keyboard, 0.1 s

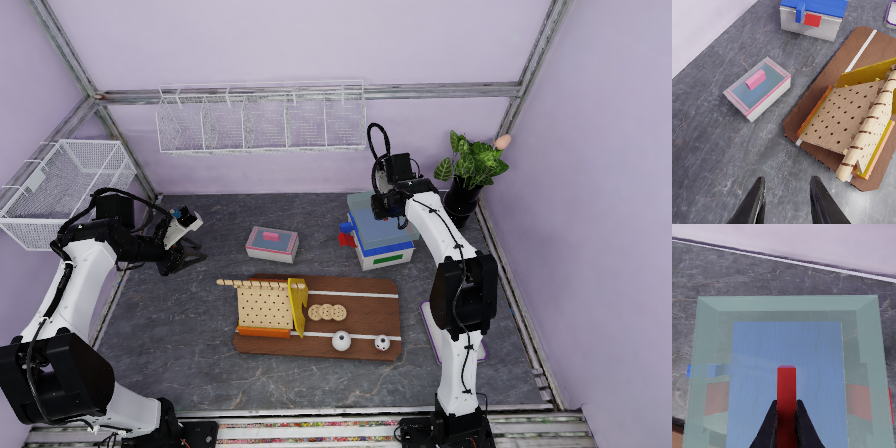R 128 715 646, -14 82 56, 97 1 23, 12. L -326 659 462, 61 68 41, 54 2 -84, 31. Camera 881, -1 77 64, 100 1 0

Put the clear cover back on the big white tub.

R> f4 x12
